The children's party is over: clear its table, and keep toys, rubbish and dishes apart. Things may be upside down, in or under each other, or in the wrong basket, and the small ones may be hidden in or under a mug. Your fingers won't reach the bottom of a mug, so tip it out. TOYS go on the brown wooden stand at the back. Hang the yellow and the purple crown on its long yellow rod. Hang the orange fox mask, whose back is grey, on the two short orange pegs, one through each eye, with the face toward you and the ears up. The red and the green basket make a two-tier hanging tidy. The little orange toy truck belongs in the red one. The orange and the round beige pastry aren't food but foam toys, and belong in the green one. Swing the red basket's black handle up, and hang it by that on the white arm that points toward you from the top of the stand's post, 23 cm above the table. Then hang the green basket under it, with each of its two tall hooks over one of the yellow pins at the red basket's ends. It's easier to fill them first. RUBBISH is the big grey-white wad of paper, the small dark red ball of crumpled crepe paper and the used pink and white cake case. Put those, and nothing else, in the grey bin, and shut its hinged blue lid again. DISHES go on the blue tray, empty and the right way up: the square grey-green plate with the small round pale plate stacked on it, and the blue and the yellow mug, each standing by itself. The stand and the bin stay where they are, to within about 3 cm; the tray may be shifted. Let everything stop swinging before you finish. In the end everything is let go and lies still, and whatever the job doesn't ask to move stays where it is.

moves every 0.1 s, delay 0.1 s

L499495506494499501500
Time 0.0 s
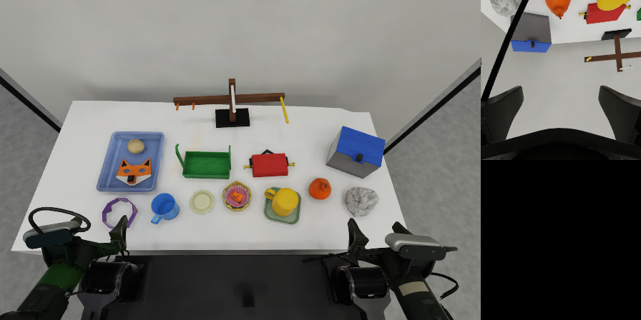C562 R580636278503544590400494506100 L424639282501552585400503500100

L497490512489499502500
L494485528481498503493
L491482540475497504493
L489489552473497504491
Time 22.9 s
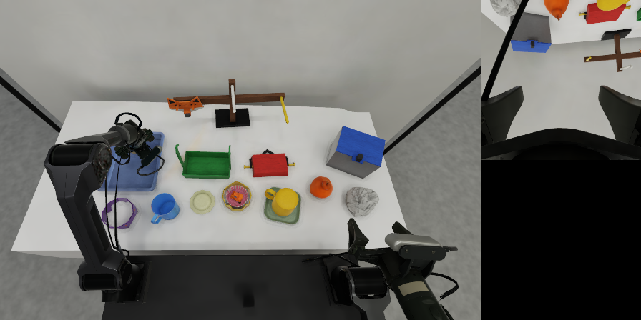C562 R580636278503544590400494506100 L402702368464587533570502571083

hold
hold
hold
hold
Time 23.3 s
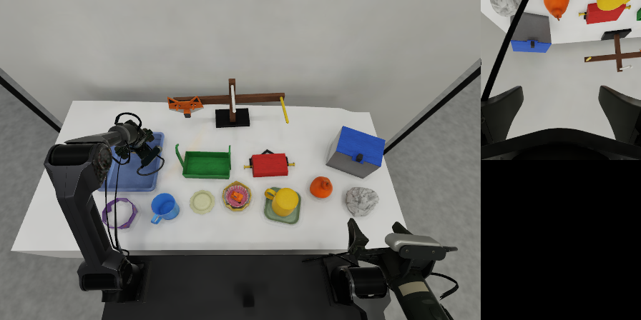C562 R580636278503544590400494506100 L402702368464587533570502571083

hold
hold
hold
hold
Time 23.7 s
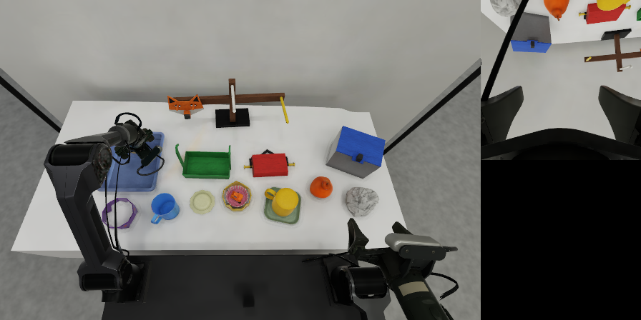C562 R580636278503544590400494506100 L402702368464587533570502571083

hold
hold
hold
hold
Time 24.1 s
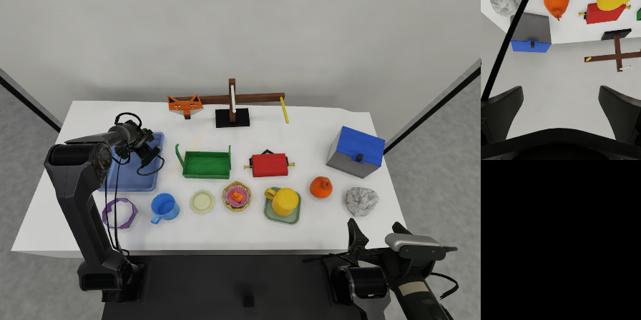C562 R580636278503544590400494506100 L402702368464587533570502571083

hold
L495510504
L491521509
L489524511
L488520512
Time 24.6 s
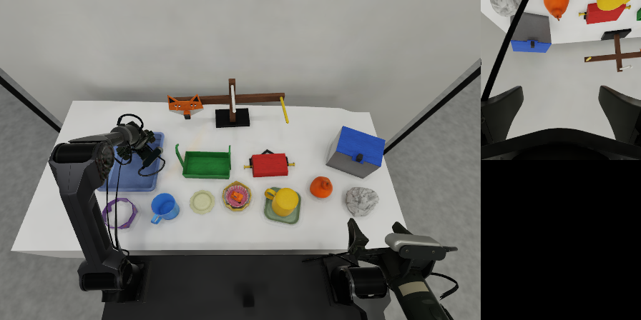C562 R580636278503544590400494506100 L402707369465588533571503570083

L490510508502499500495
L493502506502499500495
L496498504502500500490
L497497504502500500490
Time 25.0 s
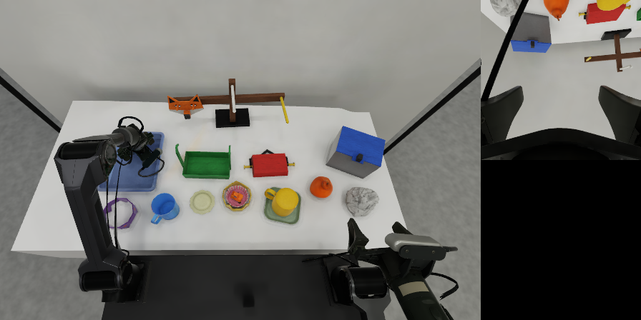C562 R580636278503544590400494506100 L400712370465588533571502571078

L497498503502499500490
L496498502501499500490
L497498501501499501490
L498498501500500501490
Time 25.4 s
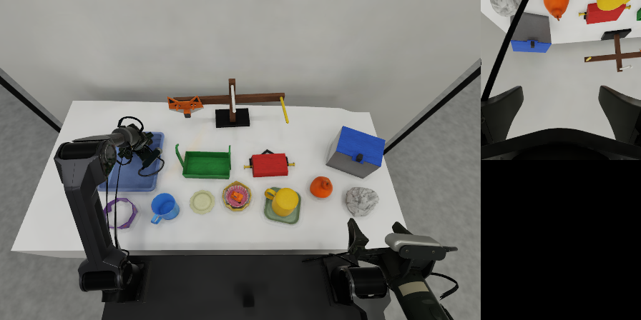C562 R580636278503544590400494506100 L399711371465587534571501571063

L498499501500500500490
L499499500500500500490
L500500500500500500490
L500500500500500500490
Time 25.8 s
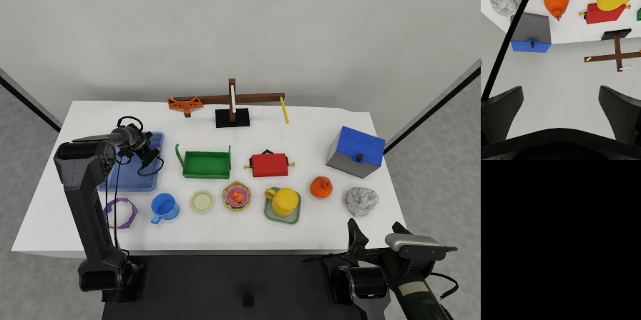C562 R580636278503544590400494506100 L399711371464587534571501571051

L501500499500500500495
L501500500500500500495
L500491500500500500495
L500483499500500500505
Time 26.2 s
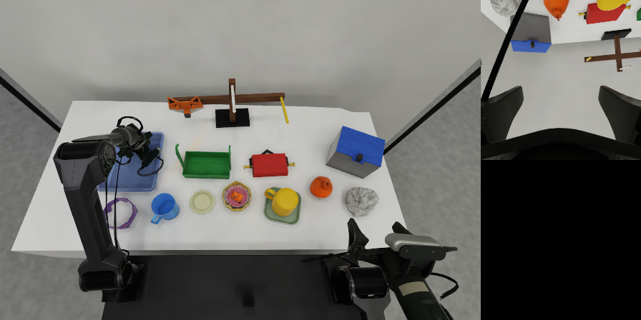C562 R580636278503544590400494506100 L399711371464587534571501571051

L501475500
L500471499
L499479498
L499489498
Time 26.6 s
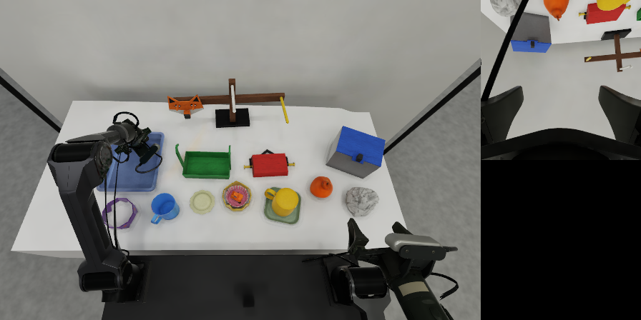C562 R580636278502544590400494506100 L399704372465587535571500570051

L499495498
L499496499
L499496499
L499496499
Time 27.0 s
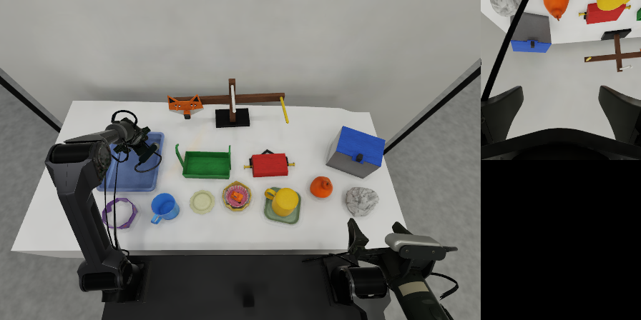C562 R580636278502544590400494506100 L399703372465587535571500570051

L500496500
L500497500
hold
hold
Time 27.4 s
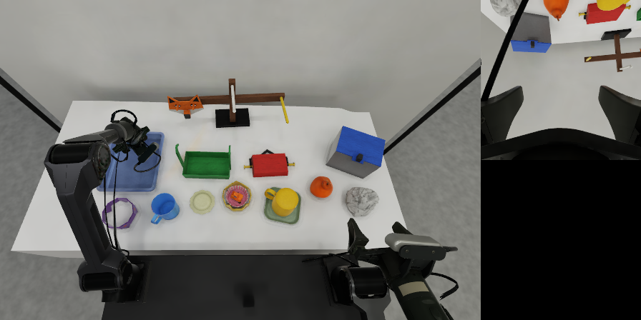C562 R580636278502544590400494506100 L399702371464587535571501571051

hold
hold
hold
hold
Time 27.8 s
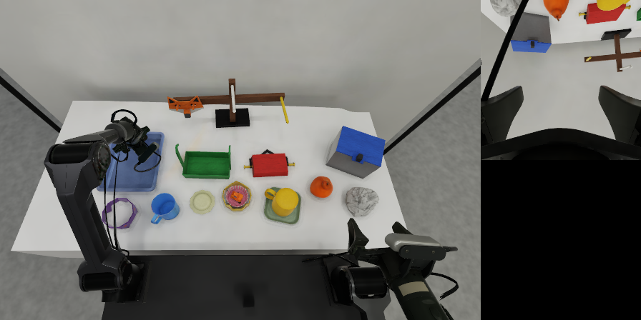C562 R580636278502544590400494506100 L399702371464587535571501571051

hold
hold
hold
hold
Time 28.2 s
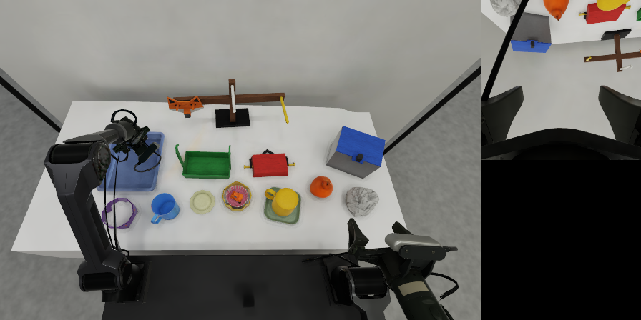C562 R580636278502544590400494506100 L399702371464587535571501571051

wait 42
L505490507501499501500
L510479514503497502500
L522462524506495503500
L531449530508493504500
L542444527508491503500
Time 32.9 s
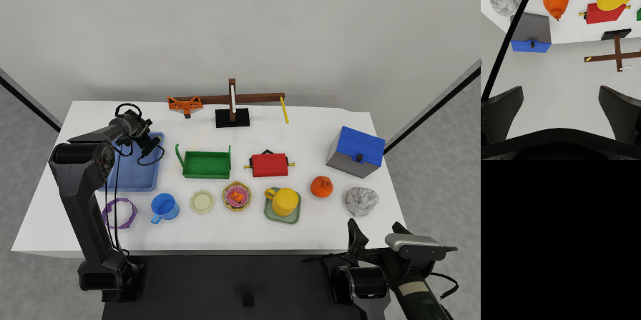C562 R580636278502544590400494506100 L403694377461584537569500572051

L549445521508491501500
L554454507505492499500
L557462497503493498500
L561472483500496497500
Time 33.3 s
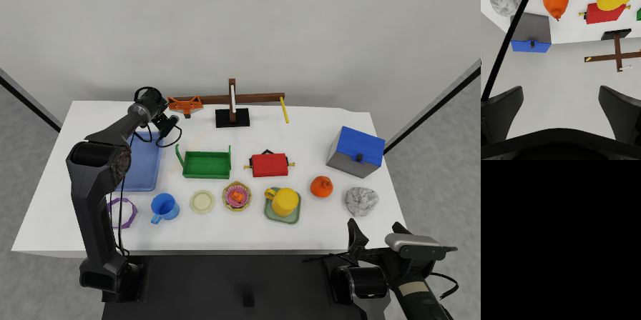C562 R580636278502544590400494506100 L423675385456580541563495577050

L564478474498498496500
L564487461496502496500
L562492453494504497500
L554500446493506498500
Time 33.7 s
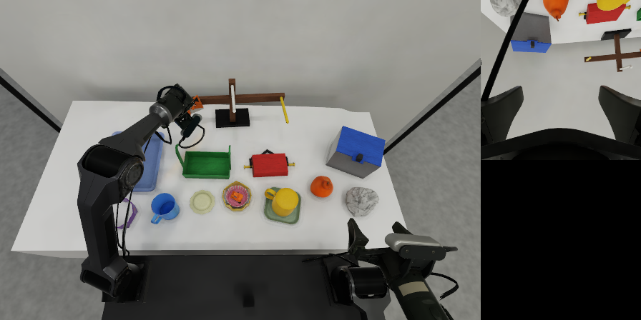C562 R580636278502544590400494506100 L443668377459582540564494577050

L547505442492507499500
L535509447493506499500
L526511454494505499500
L516519466495503500500
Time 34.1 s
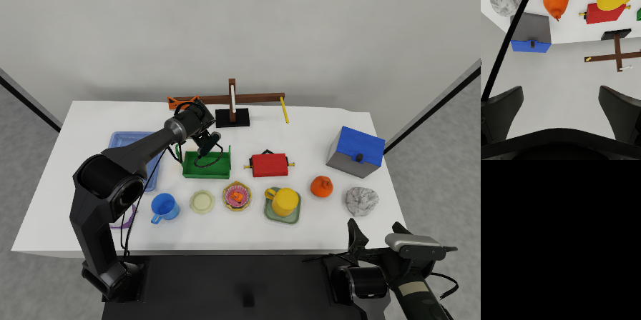C562 R580636278502544590400494506100 L460668357465586537571499570050

L510527476497502500500
L506539487
L504546495
L502552501
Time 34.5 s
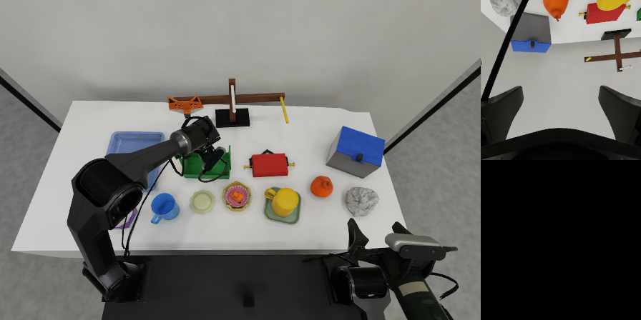C562 R580636278502544590400494506100 L462675351465587535572501570050

L501556501
L500557501
L499556501
L498549501
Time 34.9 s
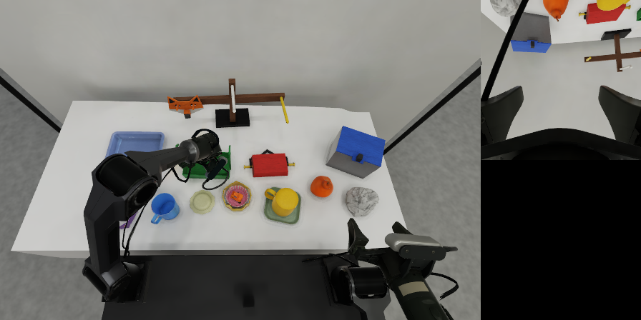C562 R580636278502544590400494506100 L463692351465587536572500569050

L497542500
L497532499
L497525499
L496517499
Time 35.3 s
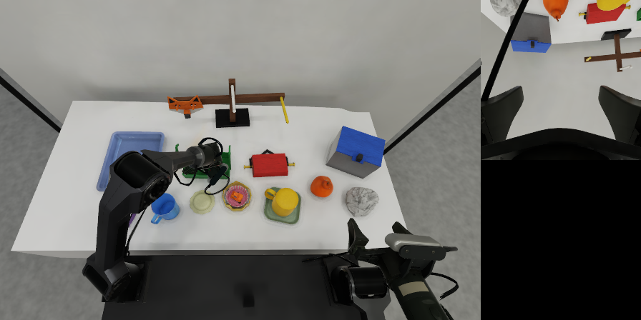C562 R580636278502544590400494506100 L463703351466587536572500569050

L496511498
L496509498498500501524
L496508497498500501524
L496508498498501501514
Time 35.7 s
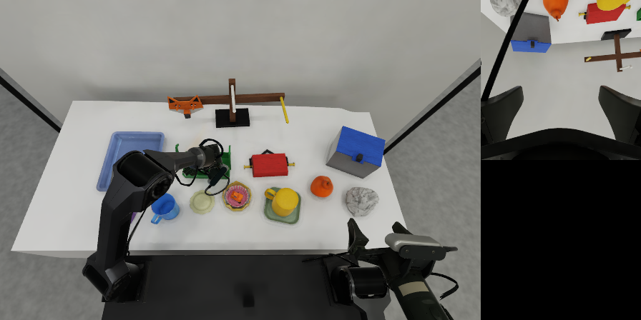C562 R580636278502544590400494506100 L463704351466587537572500569066

L496507498
L497506498
L498505498
L499503498
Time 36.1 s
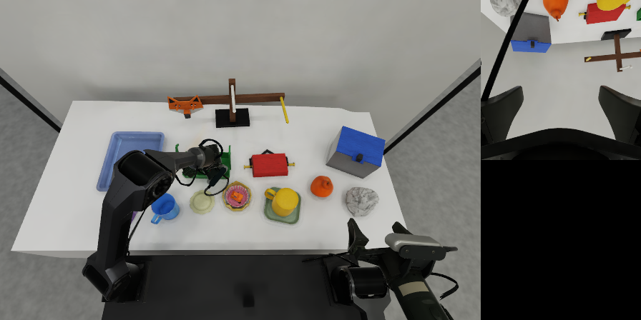C562 R580636278502544590400494506100 L462706351465587535572501569073

L499502499
hold
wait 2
L503490495
L507480491500499500500
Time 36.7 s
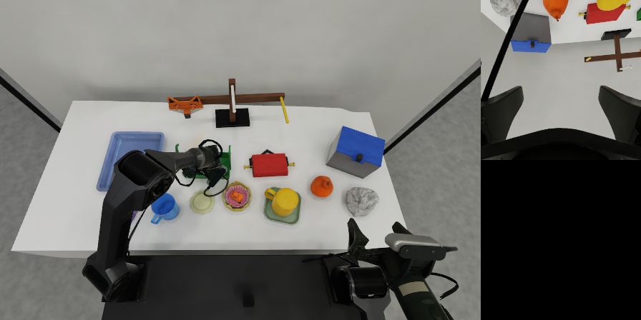C562 R580636278502544590400494506100 L462706350465587535573501569073

L502469482501494499505
L496461474501489498505
L484456462502480497510
L475452454503473497508
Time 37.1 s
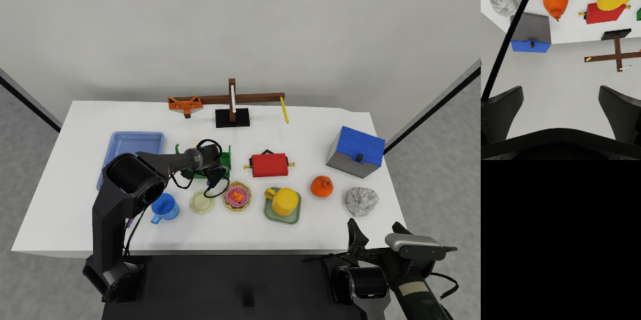C562 R580636278502544590400494506100 L462697345465587534569500572079

L471455449503467497511
L470459447503465497508
L475472451501466497509
L481483456500468496506
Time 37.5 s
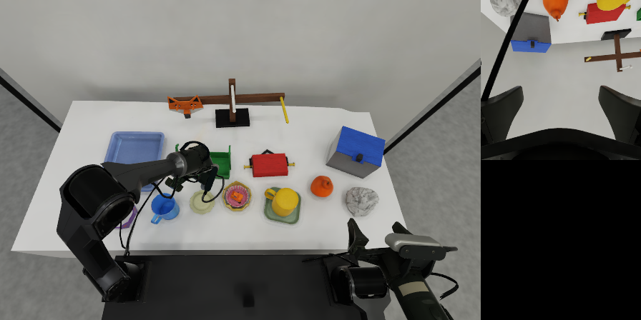C562 R580636278502544590400494506100 L453683330458587525542494591093

L486503458498466497506
L489517458497462497500
L491527461495462500500
L491532464493464502500
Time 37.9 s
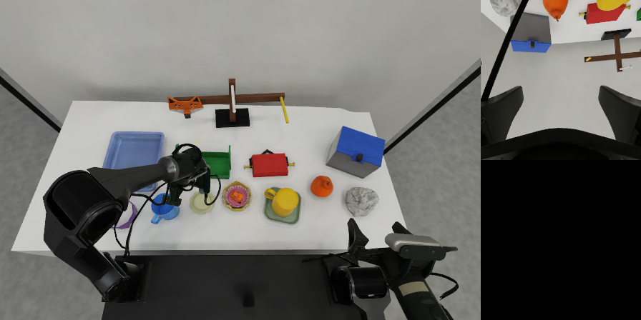C562 R580636278502544590400494506100 L448684318455589508506494600099

L493528472493471504500
L495522478494477504500
L497512486496486503500
L499504492498492502500
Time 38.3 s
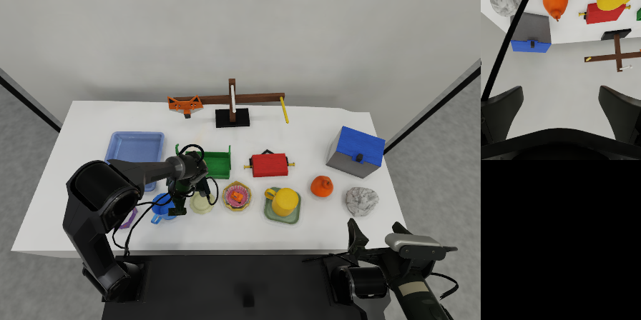C562 R580636278502544590400494506100 L446694309452587487476501597099

L500499496499496501500
L500498497500497501500
L500498497500497501500
L500498497
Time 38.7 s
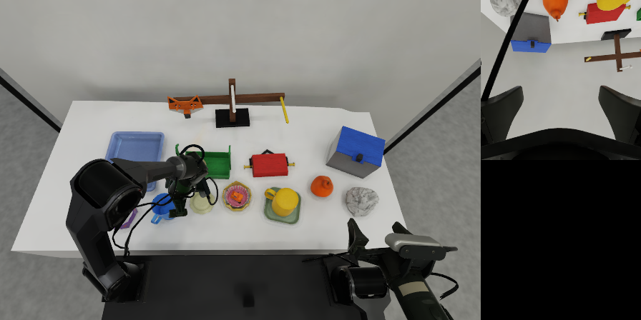C562 R580636278502544590400494506100 L446694309452587487474501597099

L500498497
L500499498
hold
hold
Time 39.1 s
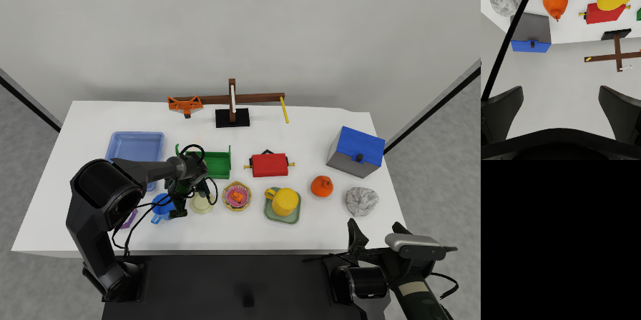C562 R580636278502544590400494506100 L445694308451586485472501596099

hold
L497510499
L492520497
L487530496
L483535496
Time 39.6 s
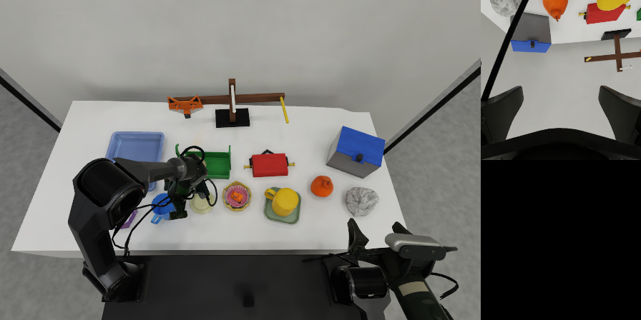C562 R580636278502544590400494506100 L444697307451586484471501596099

L484530498
L488524500
L493514501501501499460
L497508502501501499460
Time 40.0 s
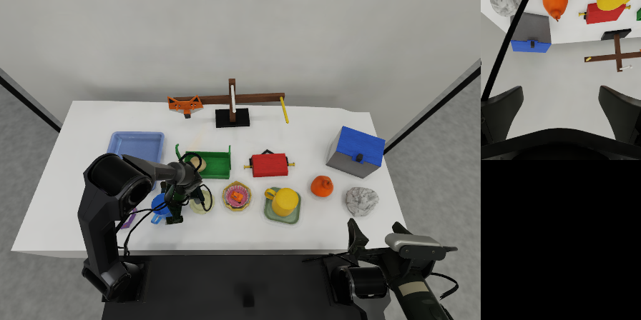C562 R580636278502544590400494506100 L440705305451586484471501596092

L498504501501501499460
L498504500500501499460
L498504501500501499460
L498504501500501499460
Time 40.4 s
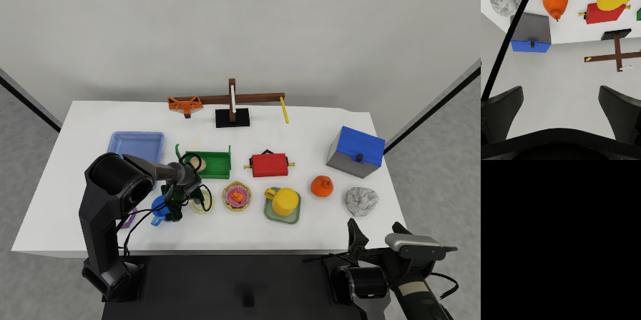C562 R580636278502544590400494506100 L440706305452586484470501595073

L499495500
L499486500
L499478501
L499472501
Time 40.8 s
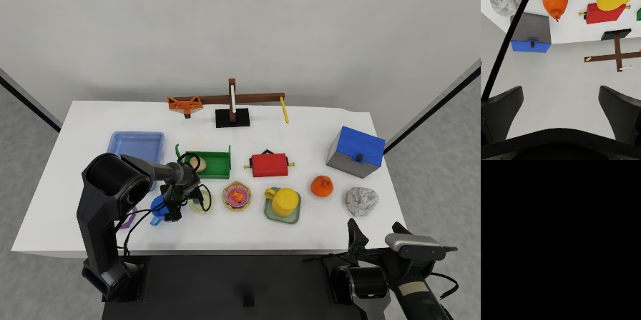C562 R580636278502544590400494506100 L439705306452587485471501596073

L499478499
L499486498
L500492499
L501493500
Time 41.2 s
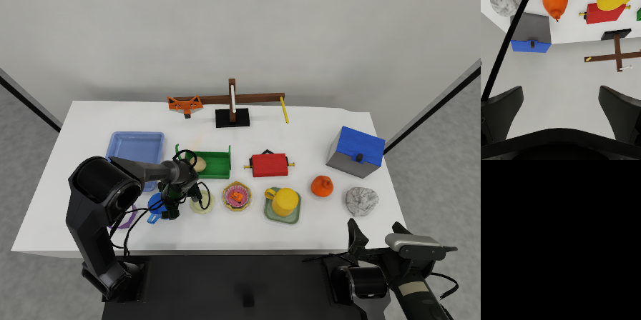C562 R580636278502544590400494506100 L439700306452587485472501596073

L501493500
L501494500
L501495500
L502497501
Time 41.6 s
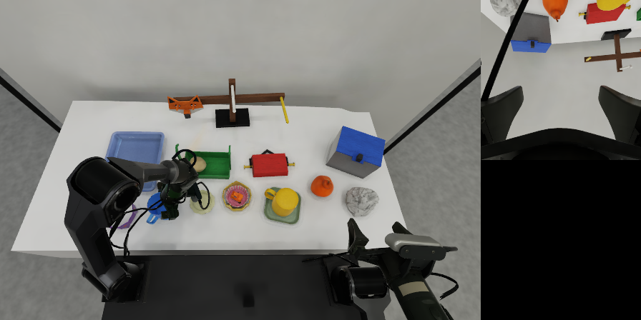C562 R580636278502544590400494506100 L438699305452586485471501596073

L502498501
hold
hold
hold
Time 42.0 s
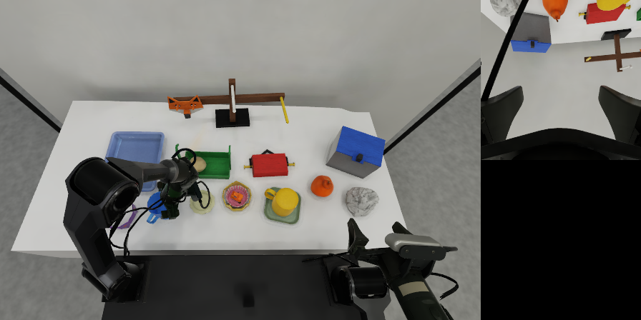C562 R580636278502544590400494506100 L439698306452586484471501596073

hold
L498490508501504499490
L496480515502507499490
L491466525503511498490
L487457531504513499490
L487454540507515498490
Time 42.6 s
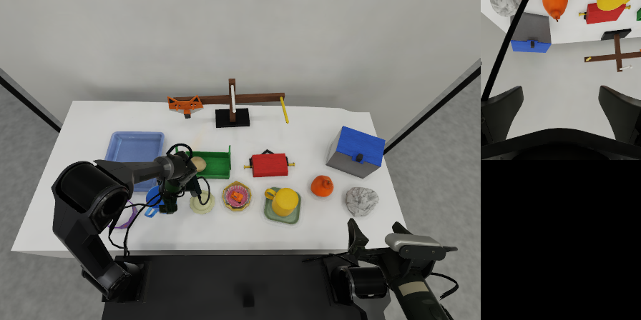C562 R580636278502544590400494506100 L438689312454588492480499598073

L489453546510516496490
L488451552512518496490
L486448556513519498490
L480452555511518502490
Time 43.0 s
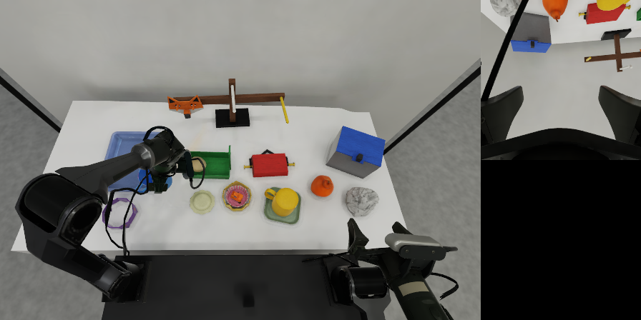C562 R580636278502544590400494506100 L436675326459591508496489599073

L475458553509517504490
L470473547504514507490
L468485542501512509490
L466506538495509510490
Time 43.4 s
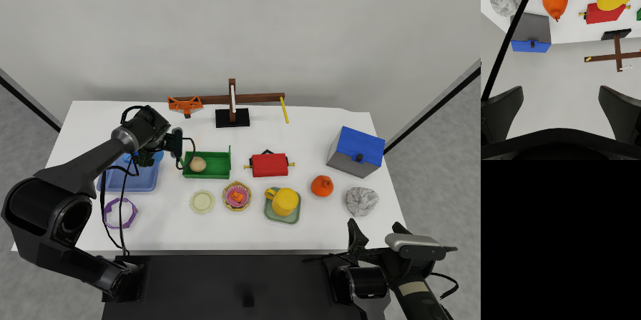C562 R580636278502544590400494506100 L429663343460589523514481597073

L464522536491508511490
L466538535489507509490
L469547535488506508490
L478548536492504505490
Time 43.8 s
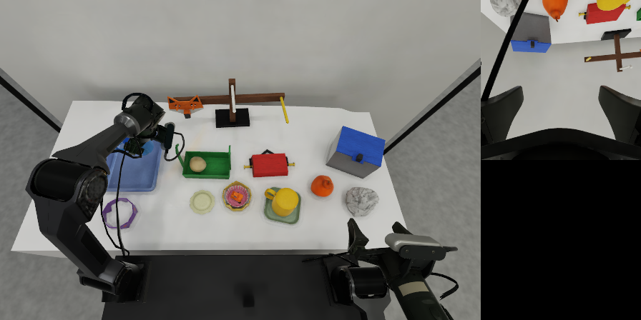C562 R580636278502544590400494506100 L419670354452586516522494597073

L486546537496504502490
L491542534499504501490
L493540532500503500490
L492541529
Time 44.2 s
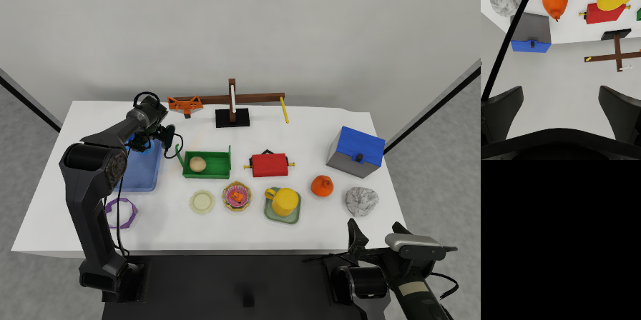C562 R580636278502544590400494506100 L414687365451586511525502597073

L491544526
L492540519501502501490
L495536513
L497526509
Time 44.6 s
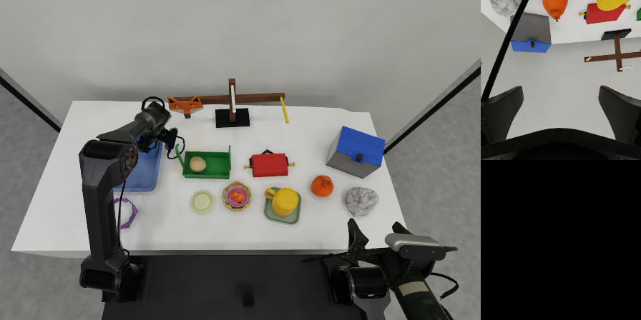C562 R580636278502544590400494506100 L413699369451587510526504596073

L497519507
L497510507503501500490
L497505506
L497503505502501500515
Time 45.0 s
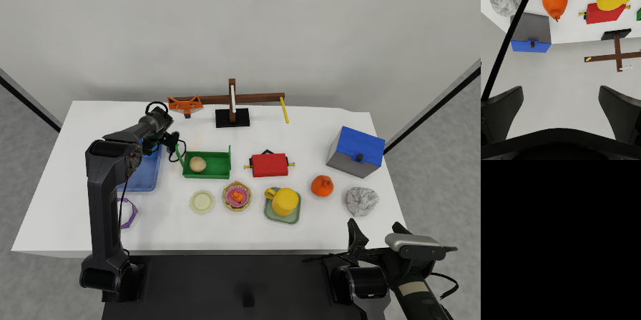C562 R580636278502544590400494506100 L413705370451586511527504596073

L497503504502500500515
L497503504502500500512
L497503504
L497503503
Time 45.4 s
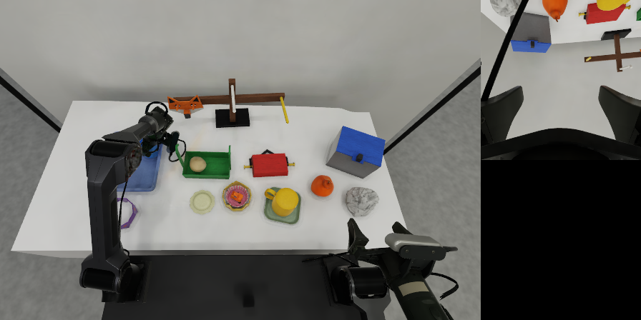C562 R580636278502544590400494506100 L412705370451586511527503596086

L498503502
L500503500
hold
hold
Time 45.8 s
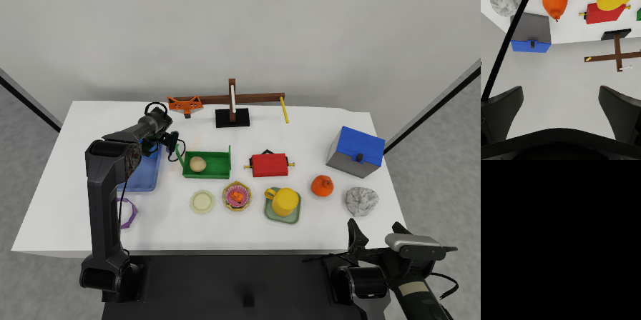C562 R580636278502544590400494506100 L412705371451586512527502596086

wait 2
L500494499
L500488499
L500482499
L500477499
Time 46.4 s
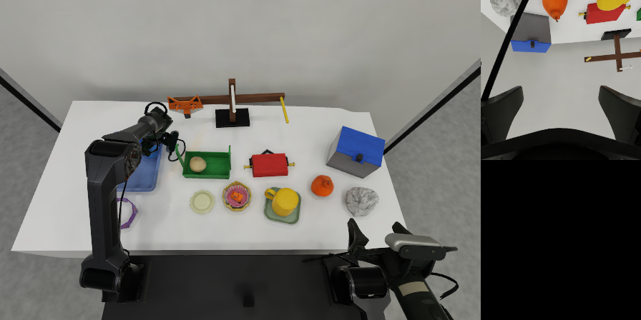C562 R580636278502544590400494506100 L412704372451586513527501596086

L500474497
L500473497
L500472497
L500472496
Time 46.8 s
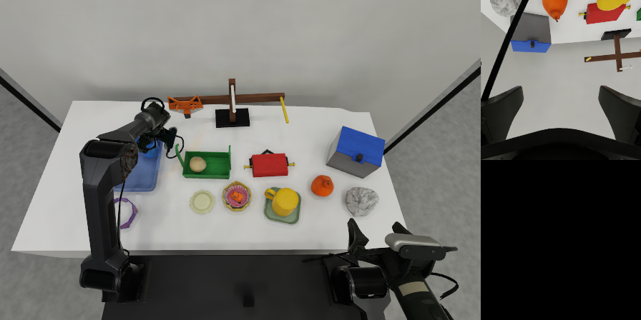C562 R580636278502544590400494506100 L411698371451586513527501596086

L496470490500495499500
L492468485500491499500
L483473470502482498483
L476479456502475498483
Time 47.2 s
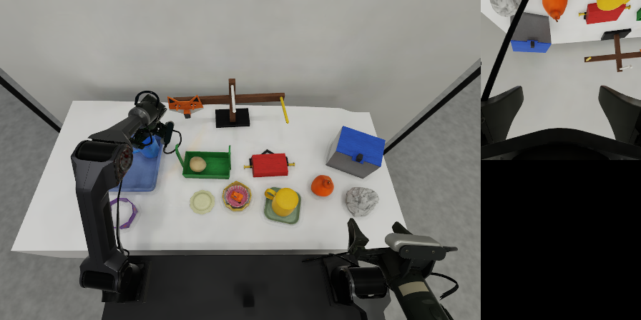C562 R580636278502544590400494506100 L410687369450586512521498598079

L471489442502469498474
L470496433501466498482
L474506428500467498475
L479514427499468499482
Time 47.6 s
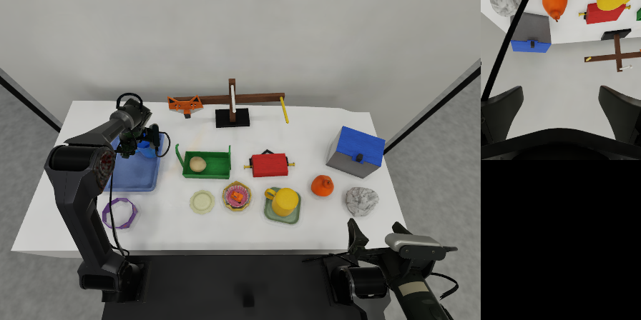C562 R580636278502544590400494506100 L401685352449586499491496600050

L485522429498471498483
L491528433499473498491
L496529441499477497500
L499527448499480498500
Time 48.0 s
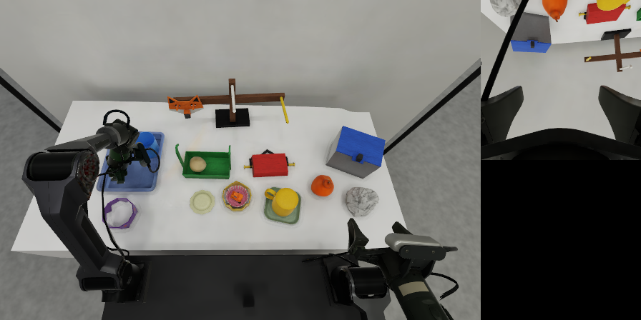C562 R580636278502544590400494506100 L395692329453586480460499592030

L501521461499485498500
L502516470500488498500
L502509482500493498500
L502504490500496499500
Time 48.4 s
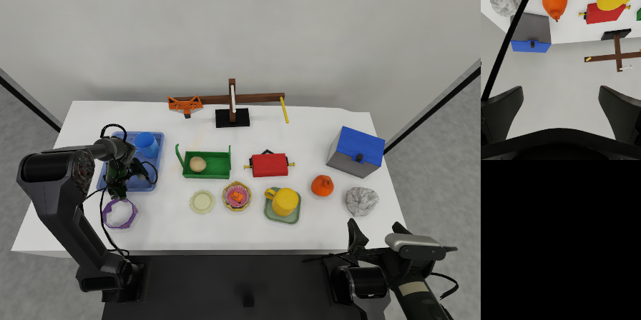C562 R580636278502544590400494506100 L394699316457586473446500584030

L502501495
L502500496
L502500496
L502500496
